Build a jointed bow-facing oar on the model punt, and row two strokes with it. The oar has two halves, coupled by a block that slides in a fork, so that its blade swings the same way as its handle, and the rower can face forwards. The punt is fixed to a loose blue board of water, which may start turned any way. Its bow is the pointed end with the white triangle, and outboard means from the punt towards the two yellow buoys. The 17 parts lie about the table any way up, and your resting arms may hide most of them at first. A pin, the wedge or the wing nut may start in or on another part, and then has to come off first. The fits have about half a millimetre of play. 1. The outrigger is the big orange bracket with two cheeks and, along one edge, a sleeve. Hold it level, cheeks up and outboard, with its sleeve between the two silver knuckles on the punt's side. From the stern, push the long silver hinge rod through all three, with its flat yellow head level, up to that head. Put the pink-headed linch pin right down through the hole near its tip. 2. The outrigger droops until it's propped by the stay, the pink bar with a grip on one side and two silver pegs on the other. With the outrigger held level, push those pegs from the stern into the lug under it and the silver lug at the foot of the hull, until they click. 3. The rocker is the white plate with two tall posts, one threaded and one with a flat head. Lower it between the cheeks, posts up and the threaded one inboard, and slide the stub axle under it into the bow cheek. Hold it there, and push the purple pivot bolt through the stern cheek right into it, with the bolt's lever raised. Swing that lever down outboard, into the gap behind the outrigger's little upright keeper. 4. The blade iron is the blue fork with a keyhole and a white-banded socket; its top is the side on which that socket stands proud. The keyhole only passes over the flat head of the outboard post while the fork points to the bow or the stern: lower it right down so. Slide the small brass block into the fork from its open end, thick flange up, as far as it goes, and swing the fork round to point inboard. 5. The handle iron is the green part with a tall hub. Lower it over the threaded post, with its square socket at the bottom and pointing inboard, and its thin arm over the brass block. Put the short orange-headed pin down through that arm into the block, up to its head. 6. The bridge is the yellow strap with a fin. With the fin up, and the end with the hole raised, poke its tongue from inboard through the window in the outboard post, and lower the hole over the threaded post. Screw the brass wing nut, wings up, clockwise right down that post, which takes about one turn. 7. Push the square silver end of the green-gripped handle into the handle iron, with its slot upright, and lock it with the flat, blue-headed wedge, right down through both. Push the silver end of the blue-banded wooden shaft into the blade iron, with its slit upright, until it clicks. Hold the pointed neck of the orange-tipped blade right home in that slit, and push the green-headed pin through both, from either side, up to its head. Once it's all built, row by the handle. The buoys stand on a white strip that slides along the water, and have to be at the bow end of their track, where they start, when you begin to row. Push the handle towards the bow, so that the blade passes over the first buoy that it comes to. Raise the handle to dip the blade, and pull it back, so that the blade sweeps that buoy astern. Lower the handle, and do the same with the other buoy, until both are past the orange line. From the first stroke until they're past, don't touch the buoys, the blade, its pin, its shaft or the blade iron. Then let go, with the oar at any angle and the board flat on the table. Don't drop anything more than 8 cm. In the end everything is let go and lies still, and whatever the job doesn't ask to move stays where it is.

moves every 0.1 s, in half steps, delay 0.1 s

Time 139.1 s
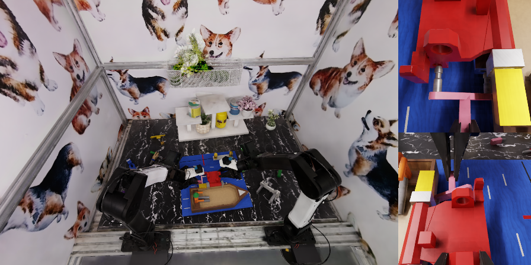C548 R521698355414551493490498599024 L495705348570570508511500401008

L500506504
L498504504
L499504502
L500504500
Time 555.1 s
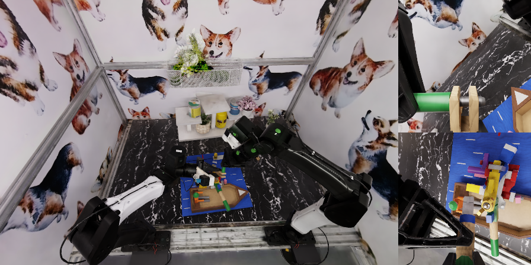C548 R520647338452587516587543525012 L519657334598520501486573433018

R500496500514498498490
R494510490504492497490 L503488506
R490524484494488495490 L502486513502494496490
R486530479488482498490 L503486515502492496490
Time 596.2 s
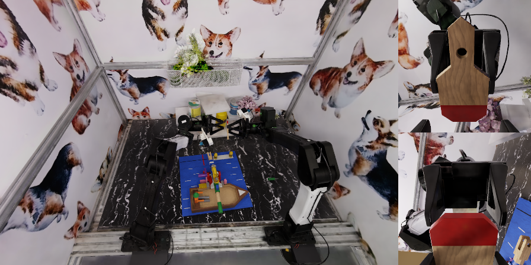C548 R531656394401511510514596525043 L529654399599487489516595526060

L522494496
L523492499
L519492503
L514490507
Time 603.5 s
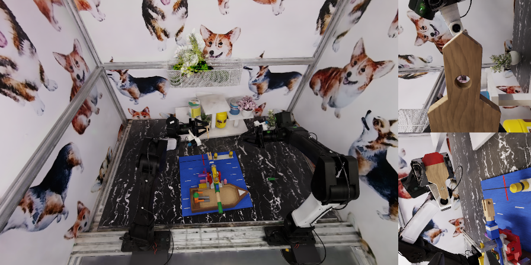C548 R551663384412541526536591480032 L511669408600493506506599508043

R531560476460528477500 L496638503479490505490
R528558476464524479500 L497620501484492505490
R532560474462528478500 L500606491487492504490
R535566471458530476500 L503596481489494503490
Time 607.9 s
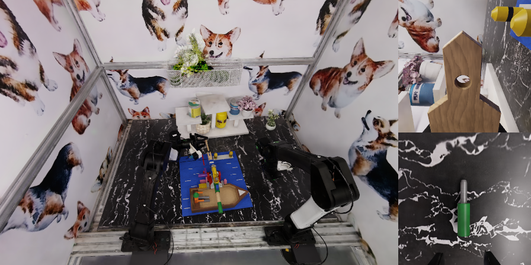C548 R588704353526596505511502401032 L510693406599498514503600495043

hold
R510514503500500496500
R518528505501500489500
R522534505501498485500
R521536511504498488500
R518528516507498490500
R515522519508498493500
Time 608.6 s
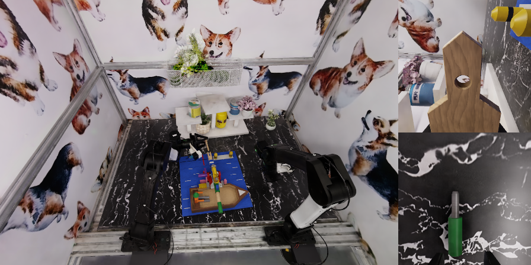C548 R591709352532595503512499401032 L510693406599498514503600495043

R511518517507498495500
R510516516506498497500
R510518515
R511520513
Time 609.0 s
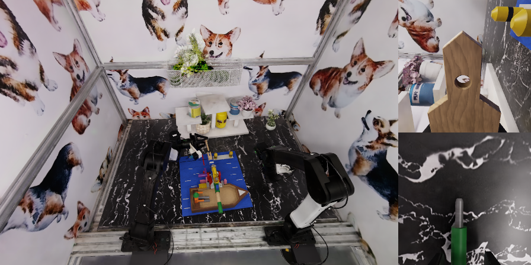C548 R592712353534594505512501401032 L510693406599498514503600495043

R511520510
R508514511
R505508512
R503506511
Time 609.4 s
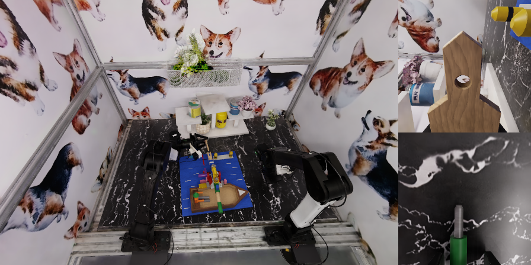C548 R593713353534594505512501401032 L510693406599498514503600495043

R504504509
R505504507
R504504505
R503502504
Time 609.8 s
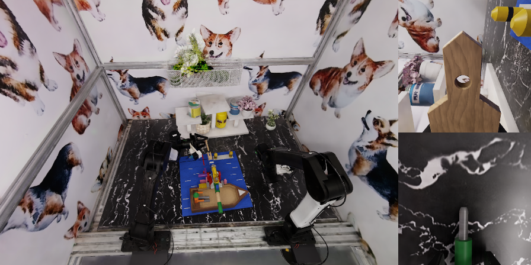C548 R593714354534594506513502401032 L510693406599498514503600495043

hold
hold
hold
R500500500498502499467
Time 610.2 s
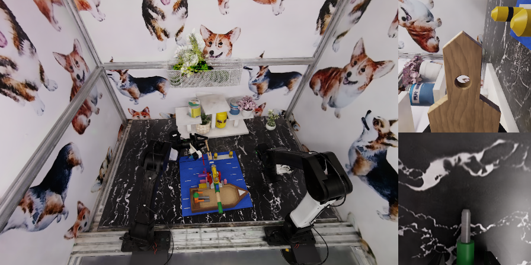C548 R593714354534594507513502401032 L510693406599498514503600495043

R500500500498502499467
R500500500500502500487
R497498501499502502488
R497498501499500502488
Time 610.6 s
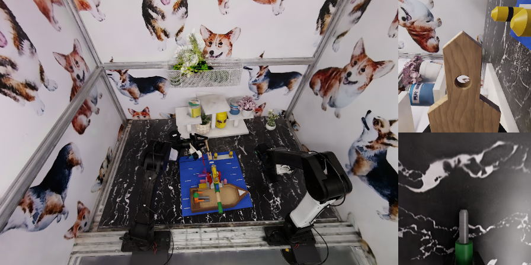C548 R593714354535593506513501401012 L510693406599498514503600495043

R497498501499500502488
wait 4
R497482501
R497464501
R495454502497488505490
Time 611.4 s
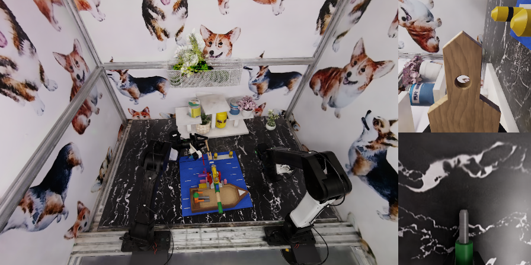C548 R593713354535594505513500401012 L510693406599498514503600495043

R493448501494476508490
R485452503490464511490
R477458506487454511490
R469468508485448512490
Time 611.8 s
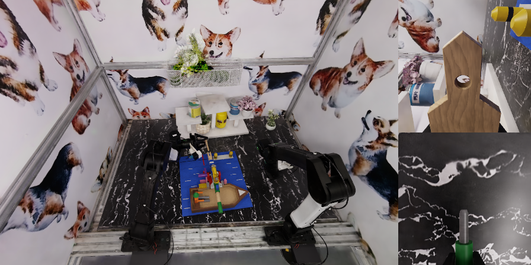C548 R592707356531595505525497403012 L510693406599498514503600495043

R463472510485446512490
R460476513486444513490
R457480513486442513490
R453486512486442513490
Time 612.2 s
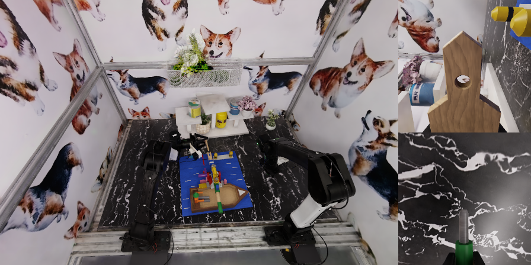C548 R588703359524597506547493412012 L510693406599498514503600495043

R453490512486442513490
R453492512486442513490
R452492513488440514490
R452492513488440514490
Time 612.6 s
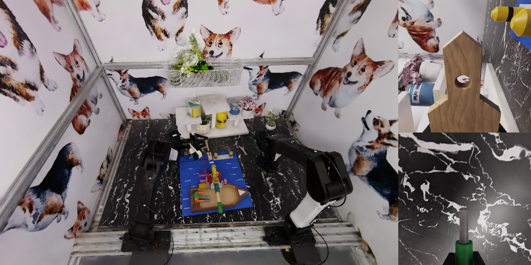C548 R582701361517598505568491428012 L510693406599498514503600495043

R451492515490440515490
R451492515490440515490
R451492515492440516490
R451492515494440515490
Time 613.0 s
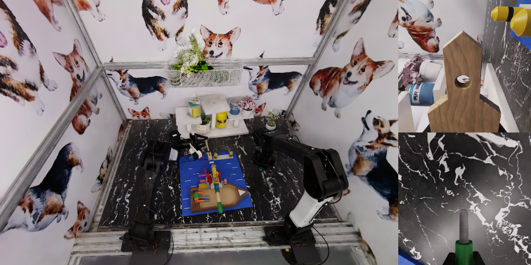C548 R577700364510599503585493449012 L510693406599498514503600495043

R449490516494440515490
R449490516496440516490
R448490518496440516490
R449492516496440516490
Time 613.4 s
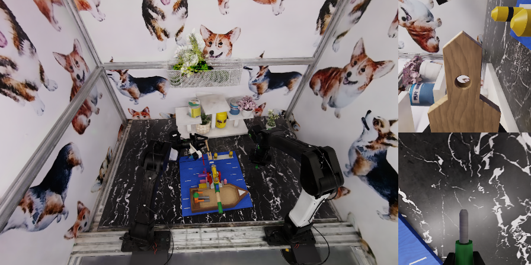C548 R571699367503600502596498473012 L510693406599498514503600495043

R449492516498440517490
R449492516500440518490
R450490514500440518490
R447490515500438518490
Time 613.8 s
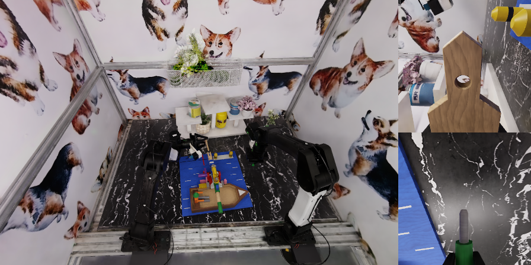C548 R566697370497600501600503498012 L510693406599498514503600495043

R444490516501438519490
R445490514501438519490
R445490514504440518490
R445490514504440518490
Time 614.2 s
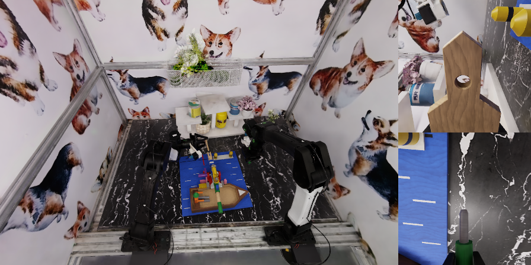C548 R560696373491600499596509525012 L510693406599498514503600495043

R445490514505440521490
R445490514505440521490
R445490514507440522490
R442488515507440522490
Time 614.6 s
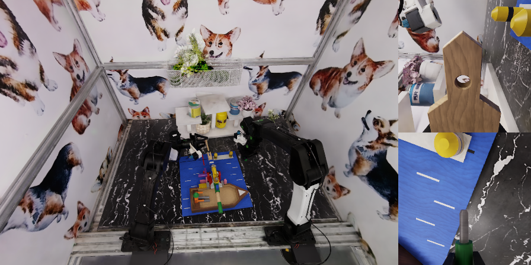C548 R554695376484599498586515549012 L510693406599498514503600495043

R441488514507438522490
R441488514509438523490
R443490511509440523490
R443490509509440523490
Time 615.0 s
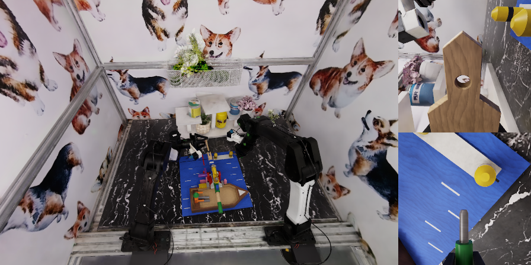C548 R548694379478598496569518570012 L510693406599498514503600495043

R441490510510440523490
R441490510510440523490
R439490509510440523490
R439490509512440524490
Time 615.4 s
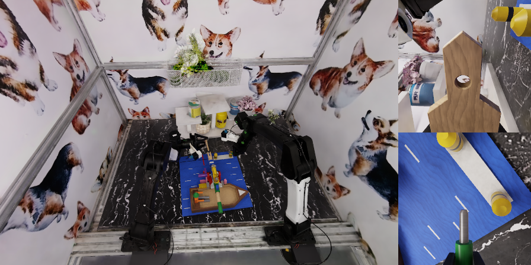C548 R542692382473596494547519586012 L510693406599498514503600495043

R440490507512442524490
R441492505512442524490
R439492504514442525490
R450494501509456523490
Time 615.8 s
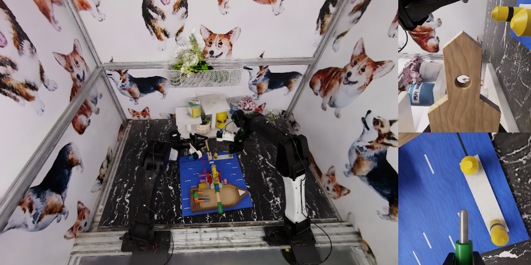C548 R536692385467594493522515596012 L510693406599498514503600495043

R452496497509458521490
R454498496508462520490
R454498498508462520490
R459498497506470519490
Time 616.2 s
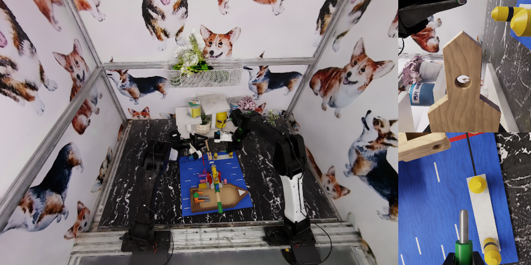C548 R533692385464593491505512599012 L510693406599498514503600495043

R463500494504472518490
R463502492505474516490
R461506493507472517490
R458508494508470520490
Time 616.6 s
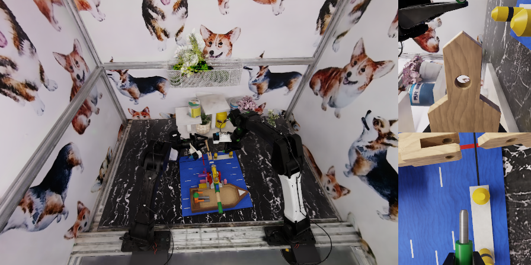C548 R531693385462592489494510599012 L510693406599498514503600495043

R462504496507476517490
R466504496505482516490
R471502496502488513490
R472500497501492512490
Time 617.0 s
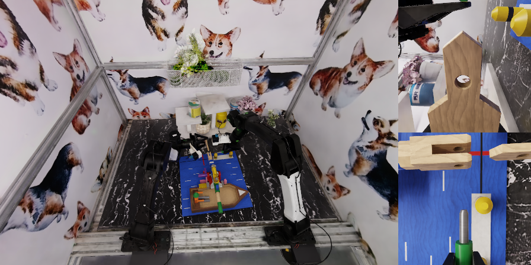C548 R529693385460591489487506599012 L510693406599498514503600495043

R473502495501492512490
R473500495499494511490
R478500495499494511490
R486502497499496506490
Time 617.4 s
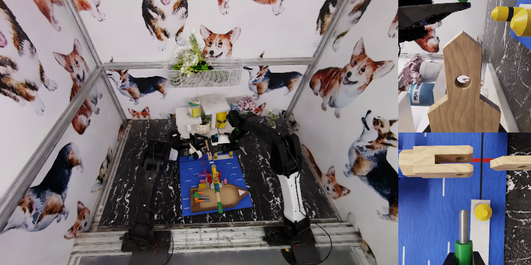C548 R527693385457589488484506599012 L510693406599498514503600495043

R494502499
hold
hold
hold
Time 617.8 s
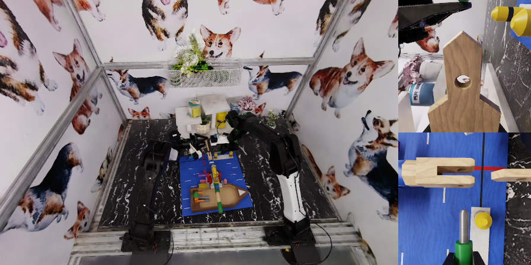C548 R526693385455589487483505598012 L510693406599498514503600495043

hold
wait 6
L499500493
L502498488
L502498483501500498490
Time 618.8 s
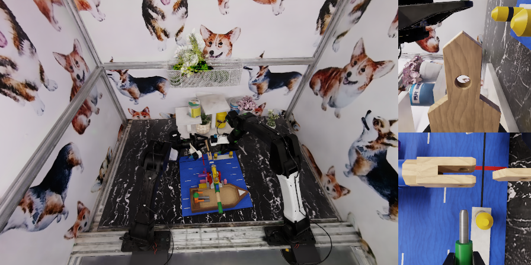C548 R526693385456589487483506598012 L510693406599498514503600496043

L502498479
L503502481
L503504486
L502502492
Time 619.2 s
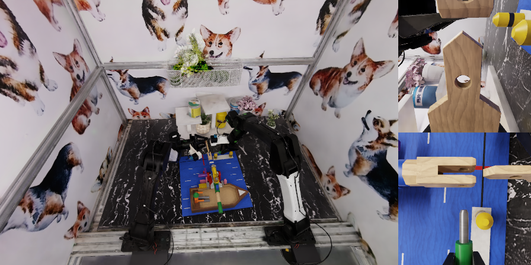C548 R526693385456589487483506598012 L510692404599497514503600497043

L501504494
L501504494
L501504494
L500504496
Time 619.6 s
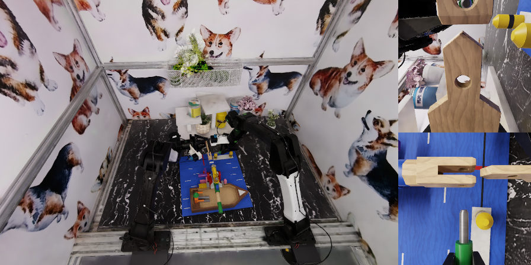C548 R526693385456589487483506598012 L510693403599497514503600496043

hold
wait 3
L501500498502500501490
L502500496
L501500494
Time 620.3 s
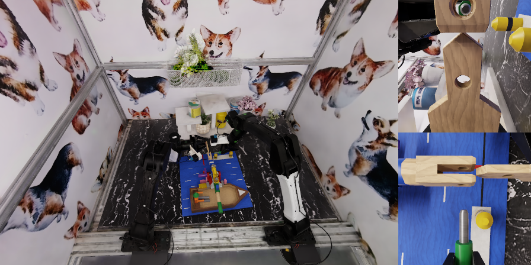C548 R526693385456589487483506598012 L510693402599497514503600496043

L504500493503502499490
L503500490
L504500488
L503504486
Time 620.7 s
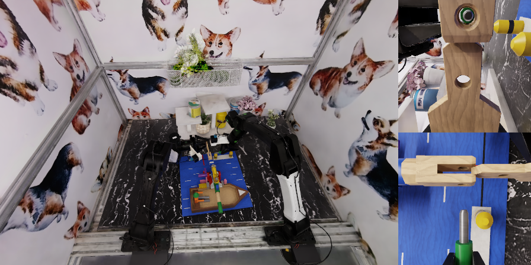C548 R526693385456589487483506598012 L510693401599497513503600497043

L503500486
L502498492
L502496496
hold
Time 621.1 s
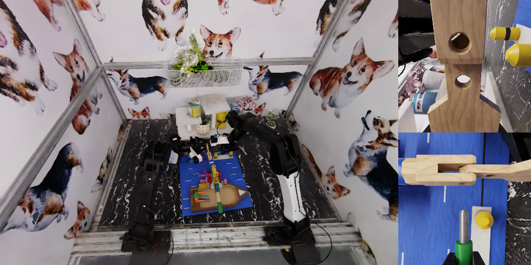C548 R526693385456589487483506598012 L511693399599497513503600497043

hold
hold
L502500492
L504500484
L504500479
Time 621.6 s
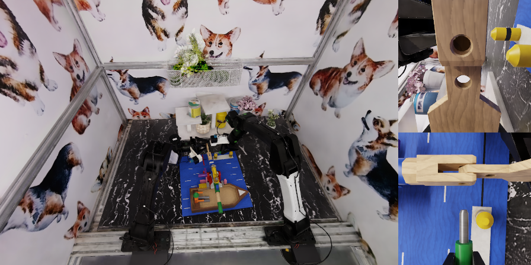C548 R526693385456589487483506598012 L511693398599497513503600496043

L504498479
L501498485
L500498487
L503498486
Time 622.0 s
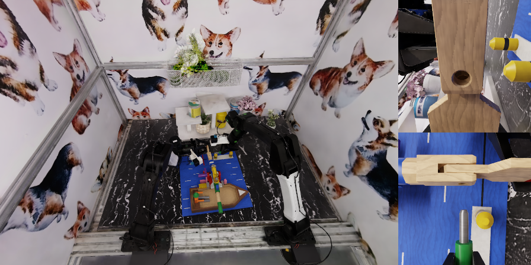C548 R526693385456589487483506598012 L511693395599497513503600496043

L503498486
L503498490
L501500494
L501502494
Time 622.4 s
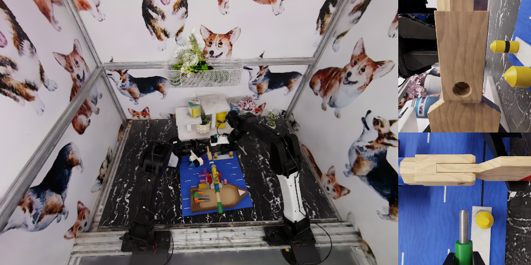C548 R526693385456589487483506598012 L511692394599497514504600496043

L501502494
L503502495
L503502495
L502502496
L502502496
hold
L502502496
